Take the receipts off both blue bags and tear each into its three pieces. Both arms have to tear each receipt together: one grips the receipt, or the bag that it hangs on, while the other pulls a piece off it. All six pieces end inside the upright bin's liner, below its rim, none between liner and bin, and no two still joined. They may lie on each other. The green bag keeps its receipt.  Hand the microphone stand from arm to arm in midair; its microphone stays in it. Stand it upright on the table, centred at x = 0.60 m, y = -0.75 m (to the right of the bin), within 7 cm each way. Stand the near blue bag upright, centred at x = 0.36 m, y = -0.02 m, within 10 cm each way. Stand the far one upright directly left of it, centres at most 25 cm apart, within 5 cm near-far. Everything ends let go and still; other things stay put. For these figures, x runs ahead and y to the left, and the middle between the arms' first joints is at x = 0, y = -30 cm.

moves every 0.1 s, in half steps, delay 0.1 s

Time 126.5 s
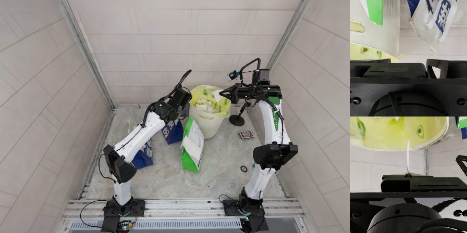C549 R562624398425542550444498417000 L508640387513564576401507511062

R504502499 L461568516484464517500
L468566513489476514500
R504504499 L476558517493484510500
R504504499 L480550516496488509500
R504504499 L484544517498492507500
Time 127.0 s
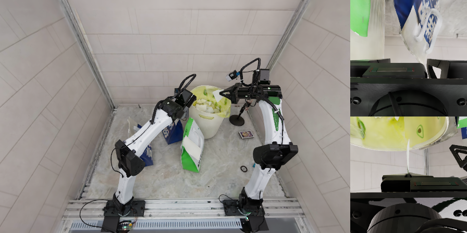C549 R562624398425543550444498417000 L505648390498569572400501496063

R502504499 L484536515498492507500
R502504499 L485524513499492504500
L486514510499492504500
L486516508499494504500
L485516506497494505500
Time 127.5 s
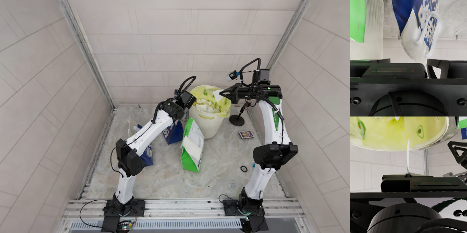C549 R562624398425543550444498417000 L505651391497569572400500495063

L485516506497494505500
L485518506497494505500
L485518506497494505500
L485516506497494505500
L485516506497494505500
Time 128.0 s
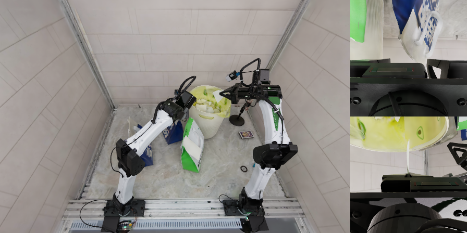C549 R562625398425543550444499417000 L505651391497569572400500495063

L485518506497494505500
L485518506497494505500
L485518506497494505500
R498508507498504499500 L485522513497494505500
R494520516495508497500 L484528517497494505500
R484550538488520489500 L484542532497494505500
R476578559481530485500 L487556541498496507500
R466606577473542479500 L490570551498496507500
R468622589470550477500 L492576557495498506500
R481634585467562474500 L494568552
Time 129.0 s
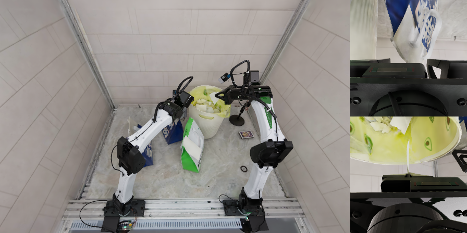C549 R558635405435554554435497424000 L502657397494569572400500492063

R491640578467568474500 L499558546
R499630561472570475500 L501546531
R504618551479570477500 L502536522
R509590539486558481500 L501528512
R511564532492548486500 L500526506
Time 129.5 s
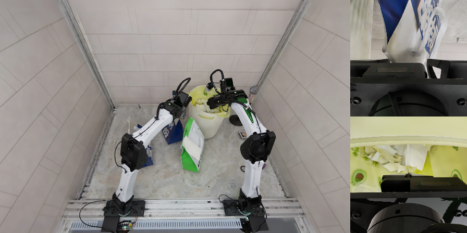C549 R554661415466575557413497451000 L502663404494569572400500491063

R511532524498532492536 L499526502497502505460
R507514517501522498536 L497528503495502506460
R501502510504512499523 L496526501495502506460
R496498509504508501500 L498526499493502504476
R493498506504506501500 L499528498492502502485
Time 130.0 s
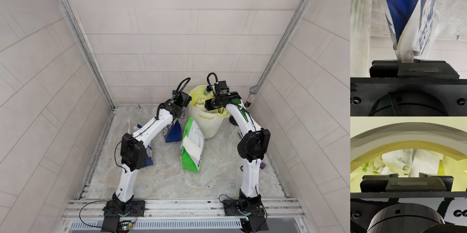C549 R556667418478579558406499465036 L502663405493567574400500491015

R492498507504504501500 L501528496493502504487
R492498507 L501528496493502504488
R491500505 L501528496493502504489
R491500505 L499528496493502504489
R490492503505500503500 L499520496493502504490
R490486501507496502500 L499514496493502504490
R491466496510486507500 L498498499493502504490
R489446491515476510500 L494482502495502504490
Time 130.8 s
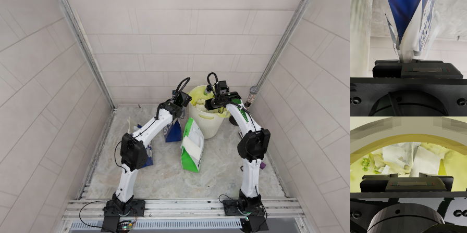C549 R556667418478578558406499465036 L502663405493568573400500491011

R486416481522460517500 L475470514
R490386472529450521500 L455460526503500503490
R488362458536442525500 L422464546507500504490
R478348446539436526500 L402474558512500505490
R470352432541434526500 L385478555514502504490
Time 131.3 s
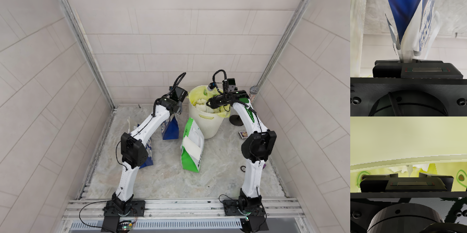C549 R557658416458571557417494445036 L495660410493569572400499491011

R465362423539434526500 L376468547517504501490
R471380415531448522500 L367452531519504501490
R479392413529460521500 L359450523516504499490
R489406414523482516500 L360450514516504499490
R498418415518498513500 L367448508516508499490
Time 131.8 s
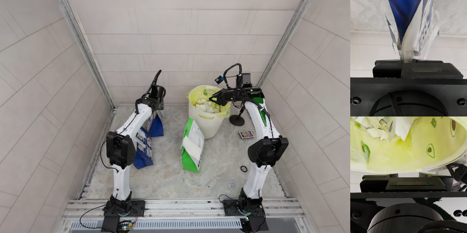C549 R555639406434553552436496423036 L467663417490569572401498488011

R505426432517510509500 L373450506516508499490
R510432449515520508500 L374450506516510499490
R511450468512520507500 L378450504516510499490
R509464481508518506500 L379448500516512499490
R505478490506512505500 L383450484515512500490
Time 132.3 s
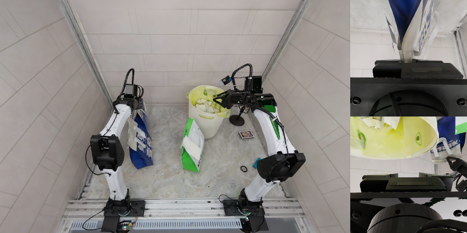C549 R556629394435547559432499426036 L437663418489569571401499486011

R501482496505508503500 L388450472515512500490
R498484494505506503500 L399450448513510500490
R498482492505504503500 L408452433513510500490
R498482492505504503500 L427454413511510501490
R497482490505504503500 L444454402511510501490
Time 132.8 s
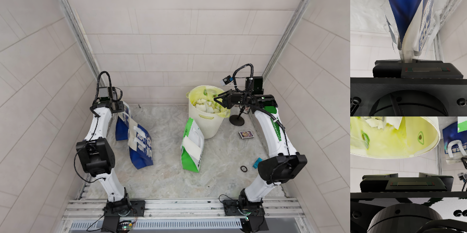C549 R557628394436547561430498429036 L410662409489570570401500484011

R495482491507502502500 L474456389511510501490
R495482491507502502500 L492460379509512502490
R497482490507502502500 L513466373507512502490
R497480488507502502500 L522470370506510500490
R497480488507502502500 L530480375504510501490
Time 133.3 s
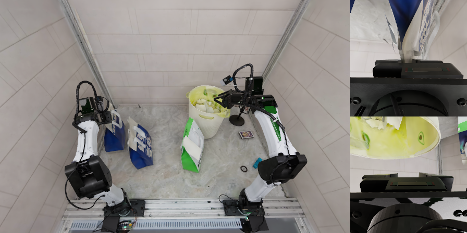C549 R557629395437547561430498429036 L402659385489570570401500484011

R495480489507502502500 L533488378504510499490
R495480489507502502500 L531498401502510499490
R495480489507502502500 L528508419502510499490
R497478488507502502500 L523520451502510499490
R497478488507502502500 L518526470504508499490
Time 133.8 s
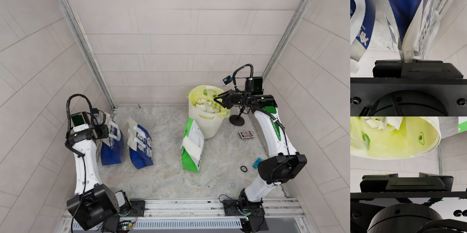C549 R557629395437547562429498429036 L406659363490571570401500485011

R497480490506502500500 L513524488504508499490
R498484492 L510516497508506500490
R498486494 L507516502506506498490
R498486494 L507518504504506499490
R496486493 L506516507503506497490
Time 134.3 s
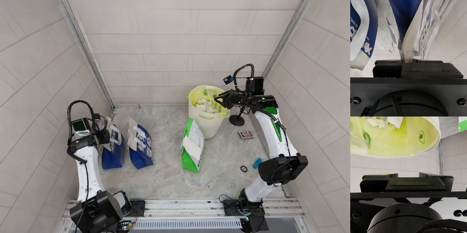C549 R558628394437546563429498430036 L407663359490571570401499486011

R496486493 L506516507503504497490
R496486493 L506514507503504497490
R496486493 L506514507501504498490
R496486493 L506514507
R496486493 L506514507
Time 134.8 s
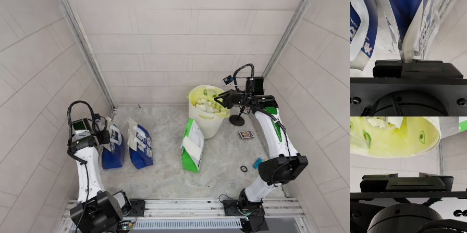C549 R558628394437546563429499430036 L407663359490570571401499486011

R496488495 L504514507
R497494497 L504514505
L504514505
L504514505
L504514505
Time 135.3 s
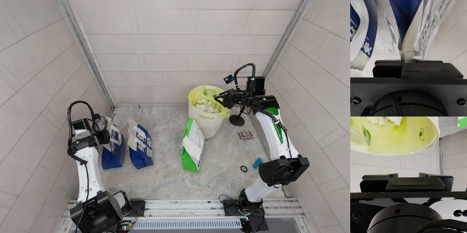C549 R557626393437545564429500430036 L407663360490570571401499486011

L504514505
L504514505
L506514505
L506514505
L505512503
L503512503
L503512503
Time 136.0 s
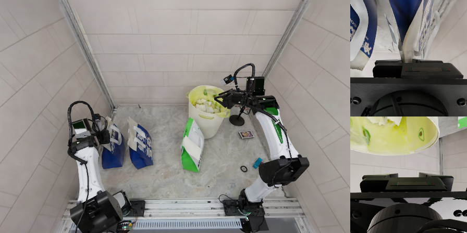C549 R557626393437545564429500430036 L407663360490569571401499487011

L504516499499500496490
L503522495499496496490
L502524493
L500528492
L498526494497496497540
L499524496496498495540
L501520496494498495539
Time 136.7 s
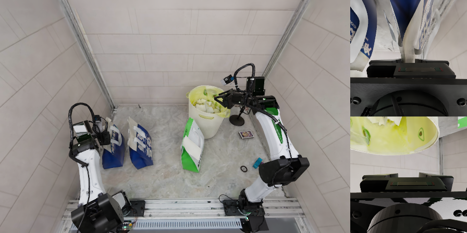C549 R557626393437545564429500430036 L407665359489568572401499486035

L501506496497498497511
L502506493497498497506
L502506493
L502506493
L502506493
L503500489
L504494486
L505476474
L508458462
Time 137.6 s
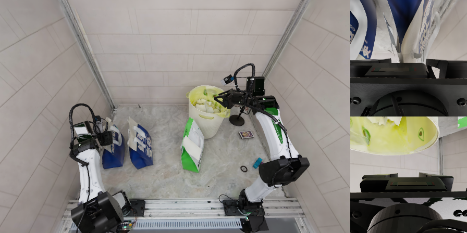C549 R557626393437545564429500430036 L407666359489569572401499486060

L511428451501500498500
L515400445506504500500
L520390442509508502500
L526394440508510500500
L530414445508512498500
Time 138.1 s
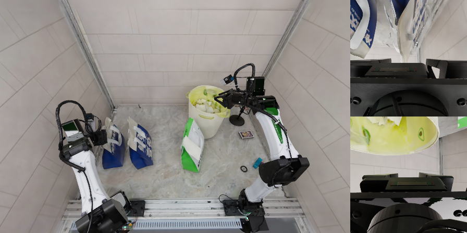C549 R557626393437545564429500430036 L406652352487567573401500483060

L532428451508512498500
L531450462505512496500
L529462473503512497500
L526474482501510498500
L523482487502508499500
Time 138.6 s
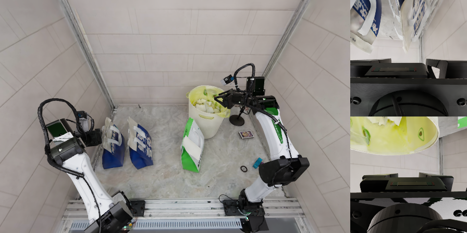C549 R557626393437545564429500430036 L407640346490564577401501486060

L518486489502506499500
L514486492
L514486492
L512486492
L512486492
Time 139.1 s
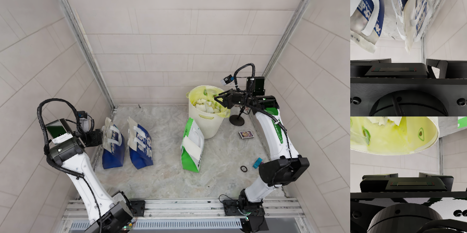C549 R557626393437545564429500430036 L408640346491564576401501488060

L512486492
L512486492
L512486492
L510486493
L507486494
L505492494
L501496498
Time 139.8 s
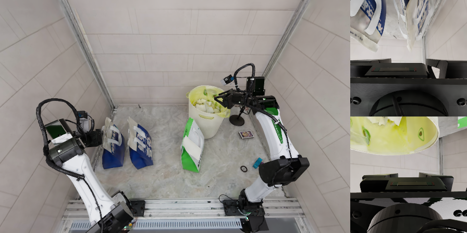C549 R557626393437545564429500430036 L409639345492563577401501489060

hold
hold
hold
hold
hold
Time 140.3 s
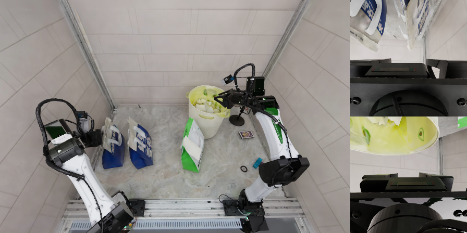C549 R557626393437545564429500430036 L409639345493563577401501489060

hold
hold
hold
hold
hold
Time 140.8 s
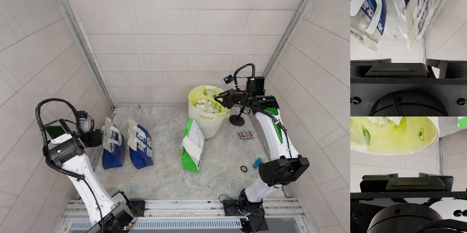C549 R557626393437545564429500430036 L409638345492563577401501489060

hold
hold
hold
hold
hold
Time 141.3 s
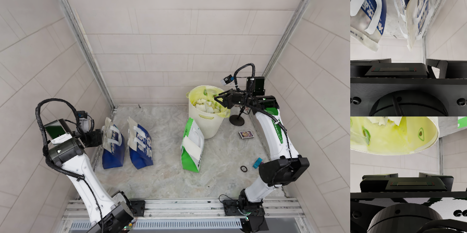C549 R557626393437545564429500430036 L409638344492563577401501489060

done
